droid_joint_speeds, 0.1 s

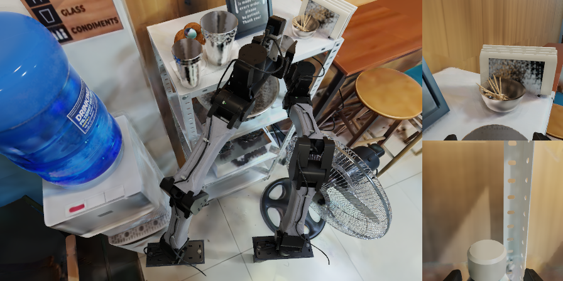R joints -8 121 102 28 -20 3, 642 -231 -154, 97 20 14, 21 -98 -1, 52. L joints -39 115 146 -26 -1 -1, 438 -155 47, 78 -62 8, -62 -79 0, 61. Camera -83 47 458, 50 0 -87, -5 -100 -2

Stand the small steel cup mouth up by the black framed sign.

[0.02, 0.12, 0.20, -0.01, 0.00, -0.05, 0.44, 0.00, 0.00, 0.00, 0.00, 0.00, 0.00, 0.37]
